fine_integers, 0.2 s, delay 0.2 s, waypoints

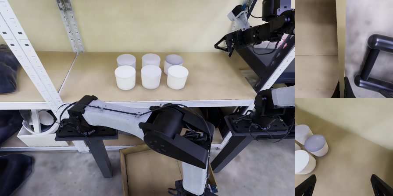R 290 -232 669, 68 43 -60, 53 -85 0, 94. L -171 -52 225, 15 -13 -98, -98 -12 -13, 5. Camera -314 133 970, 69 -6 -72, -5 -100 3
28989,-23154,66888,-24992,-7224,-12585,9352,-17124,-5222,22540,-23305,20782,-3041,483

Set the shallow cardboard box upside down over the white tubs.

28950,-23126,66921,-24972,-7288,-12544,9459,-18366,-5117,35188,-25547,20384,-7488,0
